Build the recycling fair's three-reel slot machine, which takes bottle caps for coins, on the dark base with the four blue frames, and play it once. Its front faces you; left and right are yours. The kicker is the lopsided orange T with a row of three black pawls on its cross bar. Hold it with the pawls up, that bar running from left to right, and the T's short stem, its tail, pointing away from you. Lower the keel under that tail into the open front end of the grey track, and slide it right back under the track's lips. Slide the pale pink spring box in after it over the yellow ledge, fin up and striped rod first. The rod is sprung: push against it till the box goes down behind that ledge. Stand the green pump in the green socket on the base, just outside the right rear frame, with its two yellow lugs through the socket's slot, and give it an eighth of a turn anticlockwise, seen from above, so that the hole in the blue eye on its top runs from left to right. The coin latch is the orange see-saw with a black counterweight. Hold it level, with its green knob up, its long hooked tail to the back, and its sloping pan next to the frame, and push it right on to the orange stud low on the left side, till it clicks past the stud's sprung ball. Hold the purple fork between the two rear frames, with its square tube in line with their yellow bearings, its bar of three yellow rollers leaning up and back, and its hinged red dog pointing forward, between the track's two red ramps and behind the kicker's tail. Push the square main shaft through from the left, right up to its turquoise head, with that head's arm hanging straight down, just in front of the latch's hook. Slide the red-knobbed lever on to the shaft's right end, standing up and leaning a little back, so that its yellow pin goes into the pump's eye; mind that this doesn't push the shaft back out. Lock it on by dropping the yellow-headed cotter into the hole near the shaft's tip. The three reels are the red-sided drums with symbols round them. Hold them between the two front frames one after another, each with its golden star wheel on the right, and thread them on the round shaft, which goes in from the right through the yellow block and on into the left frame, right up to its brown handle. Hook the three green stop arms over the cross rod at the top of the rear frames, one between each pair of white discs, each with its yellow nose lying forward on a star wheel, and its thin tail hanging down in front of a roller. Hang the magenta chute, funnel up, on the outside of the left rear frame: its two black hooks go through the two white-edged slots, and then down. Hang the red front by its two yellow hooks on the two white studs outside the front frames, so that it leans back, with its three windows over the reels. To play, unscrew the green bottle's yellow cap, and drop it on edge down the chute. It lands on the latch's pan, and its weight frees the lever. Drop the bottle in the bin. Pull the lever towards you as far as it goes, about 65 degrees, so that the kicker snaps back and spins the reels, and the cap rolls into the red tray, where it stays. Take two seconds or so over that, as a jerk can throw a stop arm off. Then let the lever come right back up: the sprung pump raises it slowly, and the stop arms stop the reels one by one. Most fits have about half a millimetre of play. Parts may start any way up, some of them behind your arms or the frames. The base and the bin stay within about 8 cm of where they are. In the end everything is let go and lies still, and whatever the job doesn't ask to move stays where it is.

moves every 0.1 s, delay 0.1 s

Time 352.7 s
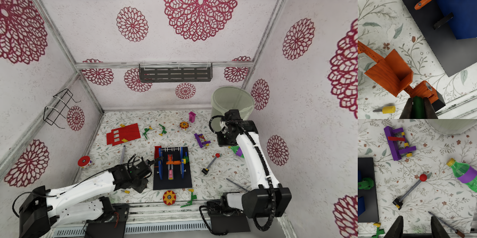C549 R561665347499595532600500504036 L452704308509597522586503450011

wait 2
L497500510
L494500519500499501490
L491499531
L492499537501501501490
L493498540502503500490
L494498542502504500490
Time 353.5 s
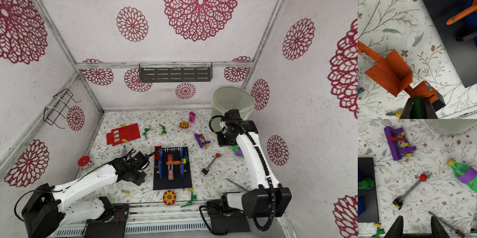C549 R561665347499595532600500504036 L446705318504598520589505455012

L494497543503505499490
L494498543503505499490
L494498543503505500490
L494498544502504500490
L495498541502504500490
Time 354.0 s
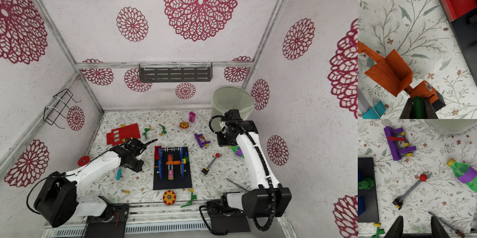C549 R561665347499595532600500504036 L440705333502598519589507455012

L494498540503503499490
L494498537503503500490
L496498532502503500490
L498498528502503499490
L500506518502503499490
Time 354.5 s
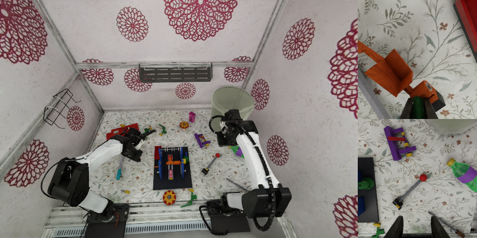C549 R561665347499595532600500504036 L436704348501598520589509454012

L501513509502502499490
L503517505
L503518502
L502519500
L502518499
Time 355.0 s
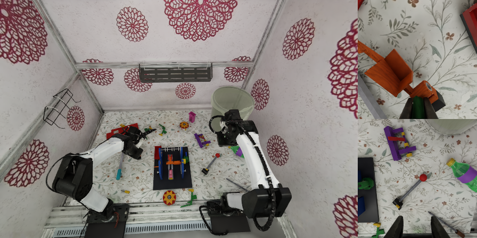C549 R561665347499595532600500504036 L436707351501598521588509453012

L502516499
L502516499
L502516499
L501514498
L501511498
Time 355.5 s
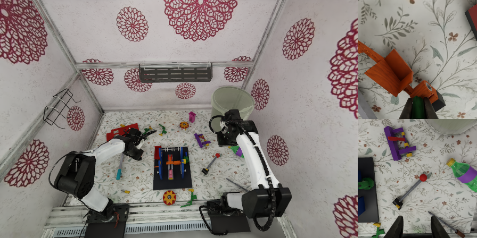C549 R561665347499595532600500504036 L436712351501598521588509453012

L501509498
L501508498
L501508497
L501508496
L501507496
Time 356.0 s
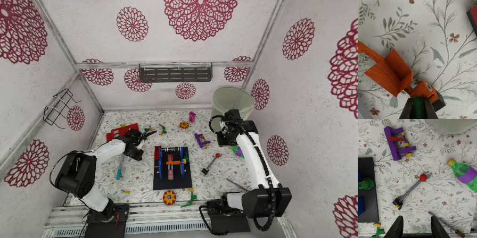C549 R561665347499595532600500504036 L436713351501598522588509453012

L501504498
hold
hold
hold
L501500499
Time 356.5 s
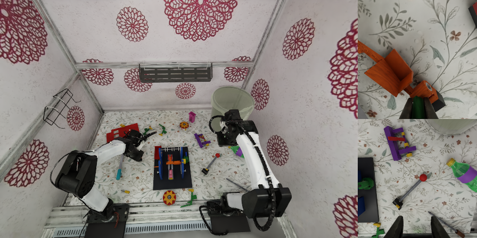C549 R561665347499595532600500504036 L436714351502598522588509453012

L502501498
L502503498
L501504499
L501504499
L501504500
L501504500
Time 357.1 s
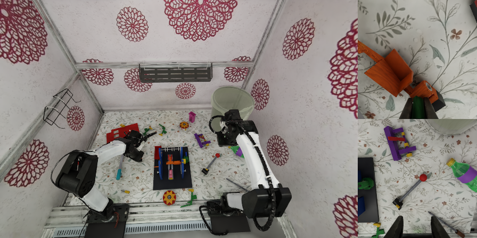C549 R561665347499595532600500504036 L436715351502598521588509453012

L501505501
L501503501
hold
L500500500
hold
L500499500
hold
L500499500500500500515
L500499500500500500515
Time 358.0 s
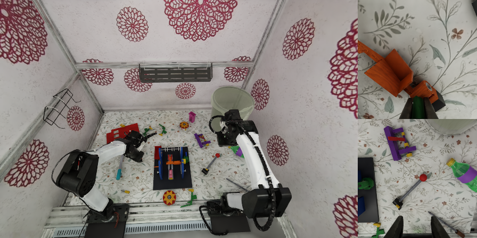C549 R561665347499595532600500504036 L436716351502598521588509453012

L500499500500500500513
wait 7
L499496499
L499493498
L499483496
L498473494
L497461494502502498500
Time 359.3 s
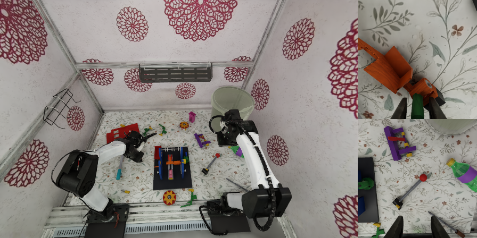C549 R561665347499595532600500504036 L435714349501598519588508453026

L496455496504503496500
L496461497507509492500
L494471498508513489500
L493481498510517487500
L496489497510521486500
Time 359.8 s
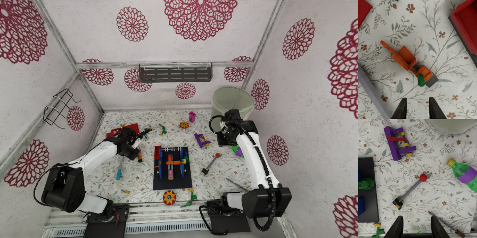C549 R561665347499595532600500504036 L433701348513595528585504447026

L499492499512523485505
L503491504515524483505
L504492505517525483505
L505492506518525482500
L505492506519525482500
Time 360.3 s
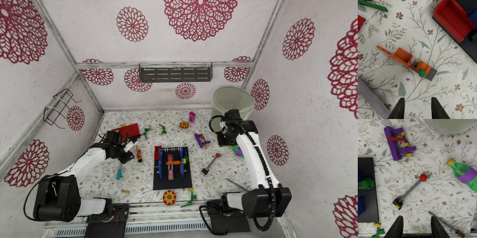C549 R561665347499595532600500504036 L430701346534588532573497431032

L505491506519525481500
L506494504519526481500
L506498503519526481500
L506502501518525481500
L505502500518524482500
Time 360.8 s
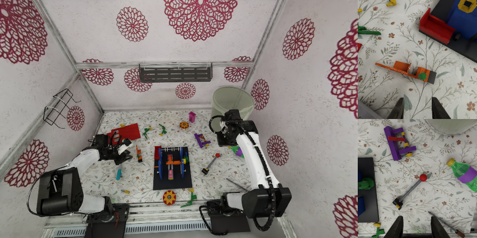C549 R561665347499595532600500504036 L428702348561572534551497414032

L506499500516519485500
L506497500514516487500
L506495501513513489500
L504497501511511489500
L502497502509510489500
